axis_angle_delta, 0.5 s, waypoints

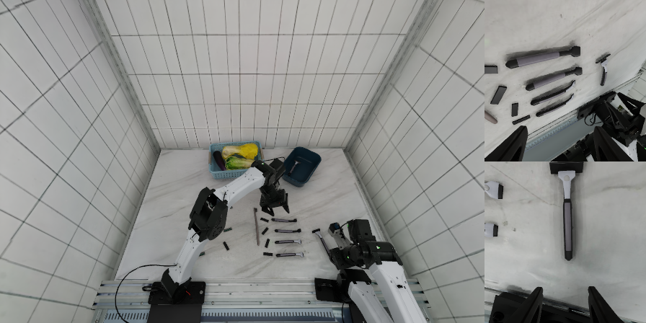R 106 -297 66, 22 7 -97, 25 -97 -1, 46. L 269 -92 120, -31 -45 -84, -6 -87 49, 62. Camera -118 61 892, 65 0 -76, 0 -100 -1

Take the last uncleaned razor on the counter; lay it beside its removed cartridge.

right position: 1.1 -0.1 0.3; rotation: -0.09 -0.92 0.38 3.3; gripper: 4.6
left position: 0.1 0.0 0.1; rotation: -0.85 -0.12 0.51 0.4; gripper: 6.2
